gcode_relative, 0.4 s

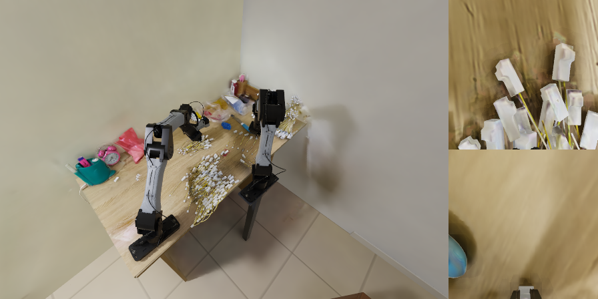R 288 -440 14, 11 -12 -99, -77 -64 0, 8. L 416 -117 29, 3 -45 -89, -99 -15 4, 9. Camera -354 126 829, 59 -31 -75, -47 -88 0

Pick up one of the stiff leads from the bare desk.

T1 G91 G1 X0.0 Y0.0 Z0.0 A0.0 B0.0 C0.0 S1.7
T2 G91 G1 X0.9 Y0.0 Z0.3 A-0.2 B-0.1 C0.0 S1.8
